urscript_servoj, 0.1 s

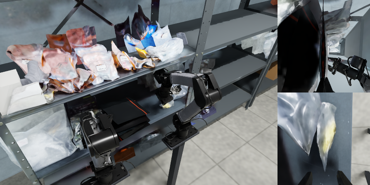R joints -5 62 39 -48 9 90, 220 -268 80, 30 -17 -94, -95 7 -32, 38. L joints -6 67 7 44 54 -76, 238 71 124, 46 -87 -18, 9 -16 98, 0. Camera -467 357 856, 66 -43 -61, -55 -84 0
servoj([-0.0803, 1.0793, 0.6829, -0.8403, 0.1594, 1.5697]) # right
rq_move(149) # right
servoj([-0.1127, 1.1668, 0.1145, 0.7620, 0.9481, -1.3251]) # left
rq_move(255) # left

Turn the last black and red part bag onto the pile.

servoj([-0.0802, 1.0820, 0.6759, -0.8353, 0.1557, 1.5700]) # right
rq_move(151) # right
